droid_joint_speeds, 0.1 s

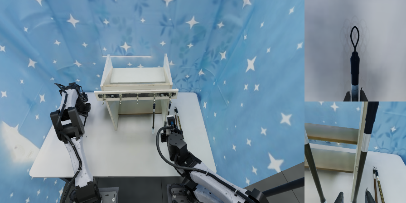R joints 35 47 16 20 32 1, 292 -132 194, 99 5 -17, 6 -99 9, 23. L joints 17 143 128 -72 3 14, 478 372 34, 7 -1 -100, 5 -100 2, 10. Camera -120 -27 849, 65 -4 -76, -5 -100 1

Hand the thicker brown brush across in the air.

[-1.33, 0.37, 0.48, -1.25, -1.09, -0.22, 0.78, -0.03, -1.07, -1.12, 0.32, 0.01, -0.08, 1.00]
